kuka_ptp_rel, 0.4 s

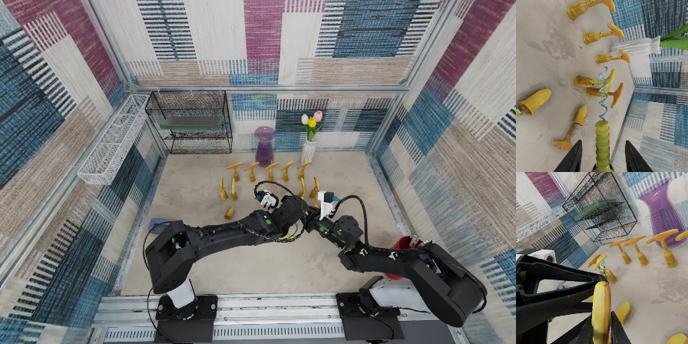R joints 31 75 12 62 -13 33, 284 -85 191, 71 71 -2, 58 -60 -55, 12. L joints -62 96 68 -10 -33 -99, 301 -60 195, 78 -33 -53, 39 -41 82, 36. Camera -113 60 883, 63 0 -78, -1 -100 -1

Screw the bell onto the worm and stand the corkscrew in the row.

R: PTP_REL {A1 0.19, A2 -0.32, A3 0.02, A4 -0.47, A5 0.40, A6 -5.21}
R: GRIP(0.0)
L: PTP_REL {A1 2.43, A2 -8.13, A3 -9.92, A4 0.47, A5 2.54, A6 18.77}
L: GRIP(53.5)
